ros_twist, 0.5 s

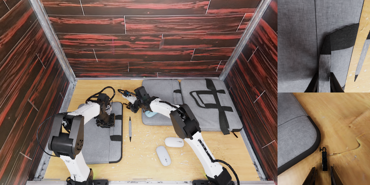R 482 126 15, 34 64 -69, 87 -49 -1, 28. L 319 224 44, 7 -22 -97, 5 -97 23, 18. Camera -124 50 905, 63 1 -78, 1 -100 -1

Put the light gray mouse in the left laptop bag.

right_twist: {linear: {x: -0.041, y: -0.046, z: 0.066}, angular: {x: -0.02, y: 0.03, z: -0.06}}
right_gripper: {position: 0.036}
left_twist: {linear: {x: 0.000, y: 0.001, z: 0.012}, angular: {x: -0.05, y: 0.00, z: -0.01}}
left_gripper: {position: 0.000}
